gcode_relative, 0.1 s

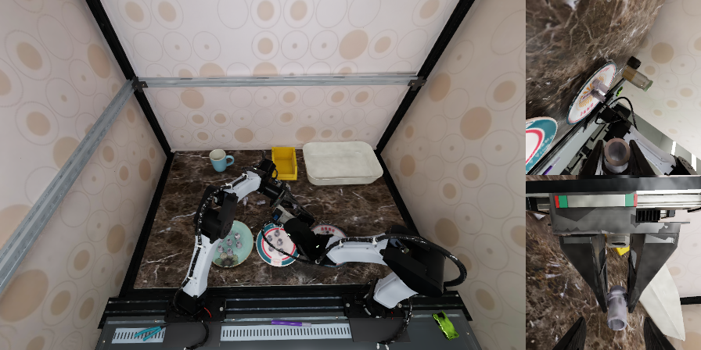R 314 -64 120, 94 0 -35, 31 -50 81, 48. L 347 -62 111, -33 -85 -41, 30 -50 81, 22. Camera -107 76 877, 62 -1 -78, -2 -100 0

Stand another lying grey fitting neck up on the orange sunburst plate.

T1 G91 G1 X-0.3 Y0.1 Z0.0 A0.0 B0.0 C0.0 S47.7
T2 G91 G1 X0.1 Y-0.4 Z-0.1 A0.0 B0.1 C-0.1 S15.3
